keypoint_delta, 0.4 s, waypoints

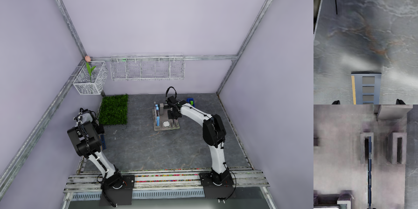R 132 819 545, -3 94 33, 99 0 11, 3. L -423 853 399, 1 100 -1, 91 -1 42, 51. Camera 889, 0 77 63, 100 0 0

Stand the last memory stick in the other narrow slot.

R497508496504499501495500500 L500520499503500504494500500
